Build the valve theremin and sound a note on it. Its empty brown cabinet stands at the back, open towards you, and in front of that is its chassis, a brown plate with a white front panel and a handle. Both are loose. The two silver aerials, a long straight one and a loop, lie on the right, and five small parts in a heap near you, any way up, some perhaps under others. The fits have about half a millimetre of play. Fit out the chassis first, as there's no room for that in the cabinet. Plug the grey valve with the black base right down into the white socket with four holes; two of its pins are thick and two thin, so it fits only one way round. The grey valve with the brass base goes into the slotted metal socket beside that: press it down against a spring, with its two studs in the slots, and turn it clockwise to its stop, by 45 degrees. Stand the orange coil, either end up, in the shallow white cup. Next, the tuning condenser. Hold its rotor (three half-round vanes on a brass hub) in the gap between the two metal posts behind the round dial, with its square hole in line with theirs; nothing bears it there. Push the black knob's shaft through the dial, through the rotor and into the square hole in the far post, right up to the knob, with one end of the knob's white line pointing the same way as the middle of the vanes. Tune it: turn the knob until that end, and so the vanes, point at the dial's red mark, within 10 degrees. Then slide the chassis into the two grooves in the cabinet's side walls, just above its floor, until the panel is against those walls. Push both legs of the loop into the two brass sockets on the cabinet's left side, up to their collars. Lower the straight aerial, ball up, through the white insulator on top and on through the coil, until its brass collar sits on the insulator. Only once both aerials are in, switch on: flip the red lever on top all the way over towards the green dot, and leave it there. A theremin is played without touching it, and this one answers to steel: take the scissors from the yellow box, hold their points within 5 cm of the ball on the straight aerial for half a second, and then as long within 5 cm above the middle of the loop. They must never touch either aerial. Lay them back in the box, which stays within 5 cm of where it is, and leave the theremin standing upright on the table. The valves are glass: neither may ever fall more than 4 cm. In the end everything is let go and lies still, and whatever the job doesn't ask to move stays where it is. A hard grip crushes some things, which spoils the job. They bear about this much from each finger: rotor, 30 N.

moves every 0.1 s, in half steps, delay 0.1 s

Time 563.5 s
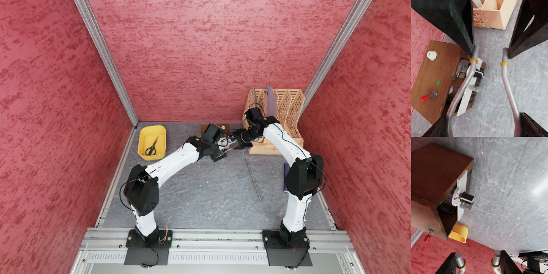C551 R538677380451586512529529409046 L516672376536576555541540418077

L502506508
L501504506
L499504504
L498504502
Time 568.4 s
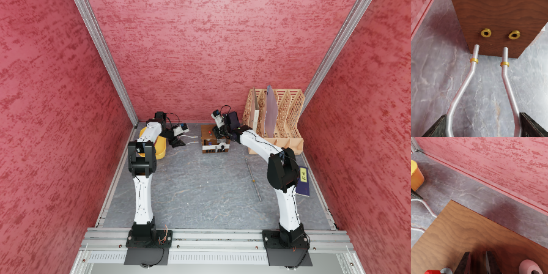C551 R516682414458562566584499554017 L465703412564574521525506403077

R515524503495502495500 L512504489494504493490
R515524503495504495500 L507502494497502496490
R513524503495504495500
R513524503495504495500
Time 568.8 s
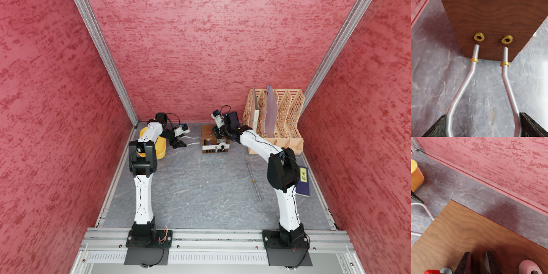C551 R516682414458562566584499554017 L467704410567572517524501403077

R513522503495504495500
R513522503495504495500
R511522502495502495500
R511522502495502495500
R508520500495502497500
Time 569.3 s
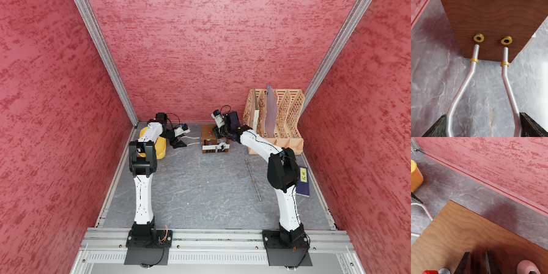C551 R516682415459562567584498554017 L467704410567572517524501403077

R508520498495502497500
R505520497495502497500
R505520497495502497500
R505520497495502497500
R505520497495502497500
R505520497495502497500
R505520497495502497500
R505520497495502497500
R505520497495502497500
R505520497495502497500
R505520497495502497500 L500500502
R505520497495502497500 L504500501
R505520497495502497500 L506500501
R505520497495502497500 L508500500
R505520497495502497500 L512500500
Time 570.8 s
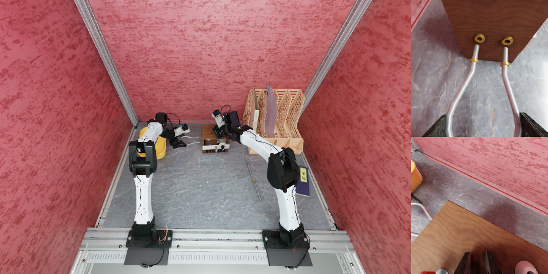C551 R517682415459562567584498554017 L467704411567572518524502403077

R505520497495502497500 L514500499
R505520497495502497500 L514500497
R505520497495502497500 L512500498
R505520497495502497500 L511502496
